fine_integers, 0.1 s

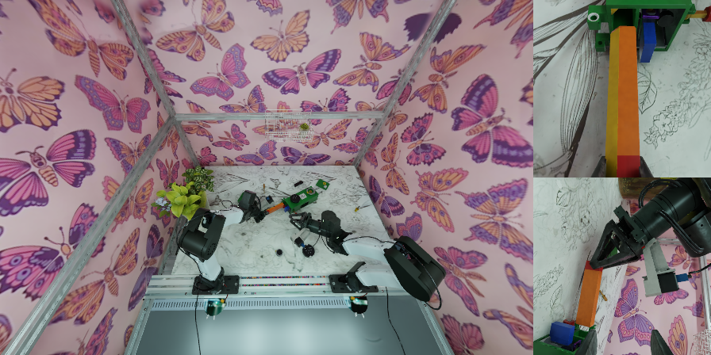R 252 -46 143, 47 84 -27, 13 24 96, 40. L 339 79 55, 35 -61 -71, -88 -48 -2, 21. Camera -114 77 889, 65 0 -76, -1 -100 0
25189,-4618,14285,5733,22083,16728,4024,33865,7908,5463,22413,-13373,9364,2084

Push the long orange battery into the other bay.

25165,-4611,14278,5728,22085,16735,4054,34415,6835,5485,22387,-13361,9298,0
